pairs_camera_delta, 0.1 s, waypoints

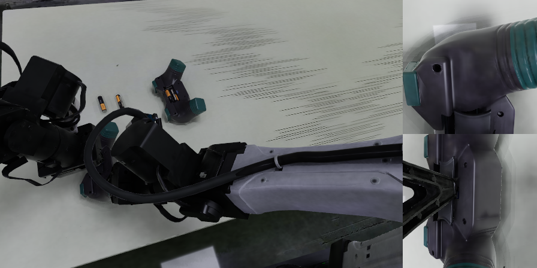R -147 90 510, -69 14 71, 72 10 68, 37. L -205 50 534, 15 26 95, 95 -31 -6, 21. Camera 562, 14 -50 -86

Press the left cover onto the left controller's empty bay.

R: position x=-1 y=+1 z=+0 rotation rx=-0.3 ry=+0.4 rz=-0.6 grip=-7 | L: position x=-6 y=+8 z=+5 rotation rx=-0.3 ry=-2.2 rz=-0.5 grip=-6
